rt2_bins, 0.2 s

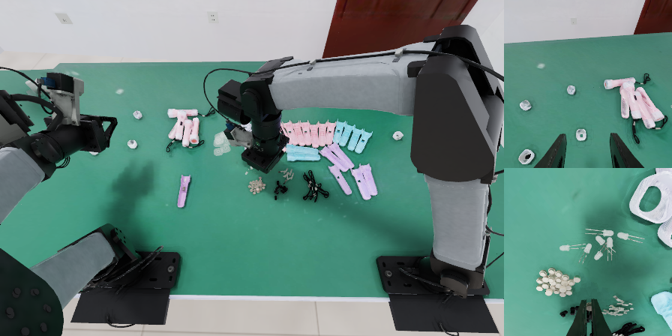R 234 23 38, -3 -3 -100, 82 -57 0, 6. L 292 398 146, 88 -11 -45, -12 -99 0, 43. Camera -68 43 522, 53 3 -85, 2 -100 -2

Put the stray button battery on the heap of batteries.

0 122 131 124 128 128 129 245 128 128 128 128 128 128 135
